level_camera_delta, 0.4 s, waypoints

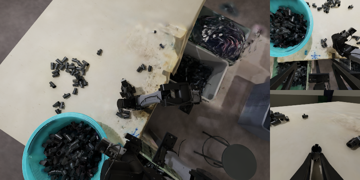R -71 816 196, -35 36 86, 92 -3 39, 23. L -59 532 -138, -39 89 24, 51 -1 86, 92. Camera 848, 0 98 18, 100 0 0

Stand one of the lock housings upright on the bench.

R494503503504503504487
